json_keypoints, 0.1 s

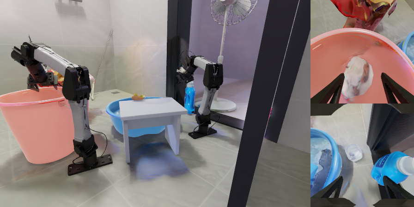R 327 -392 285, 62 8 -78, 15 -99 3, 92. L 275 509 341, 62 -7 -78, -5 -100 5, 81. Camera -700 341 533, 85 -41 -32, -43 -90 0
{"right": {"points": [253.0, -401.1, 378.4, 318.6, -336.6, 283.1, 335.9, -447.4, 286.0]}, "left": {"points": [200.4, 518.1, 434.6, 272.6, 459.2, 343.8, 278.1, 559.7, 338.8]}}

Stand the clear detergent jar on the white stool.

{"right": {"points": [264.2, -394.9, 365.7, 326.9, -317.4, 278.4, 360.2, -424.6, 279.3]}, "left": {"points": [182.7, 492.9, 462.3, 261.3, 426.2, 382.9, 279.7, 525.2, 381.8]}}
